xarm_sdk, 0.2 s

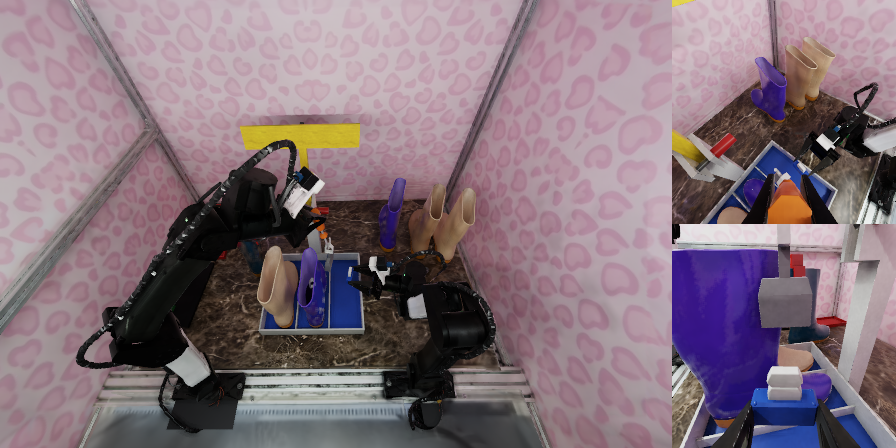R 270 -124 159, 20 98 1, 98 -20 -2, 47. L 268 -35 445, 51 -70 -51, -81 -59 1, 20. Camera -112 -82 889, 63 1 -78, -1 -100 -2
right.set_servo_cartesian([270.3, -124.5, 158.6, -69.7, -88.6, -31.9])
right.set_gripper_position(431)
left.set_servo_cartesian([267.6, -35.4, 445.3, 179.0, -59.6, -53.0])
left.set_gripper_position(180)

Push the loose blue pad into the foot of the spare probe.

right.set_gripper_position(35)
left.set_servo_cartesian([261.7, -36.3, 450.8, 178.4, -60.0, -54.1])
left.set_gripper_position(0)
